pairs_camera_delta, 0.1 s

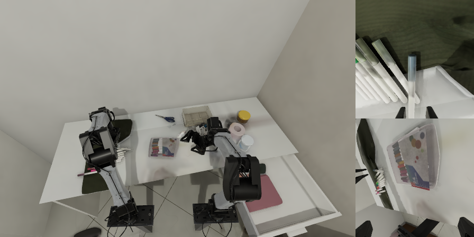R 54 143 850, -72 27 64, 63 64 44, 93. L -369 145 926, -1 65 76, 8 -76 65, 23. Camera 883, 2 -64 -77

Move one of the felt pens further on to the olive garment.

R: position x=+0 y=+0 z=+0 rotation rx=+0.0 ry=-0.1 rz=+0.1 grip=+1 | L: position x=-15 y=+22 z=+23 rotation rx=+0.1 ry=+0.5 rz=+0.2 grip=+1
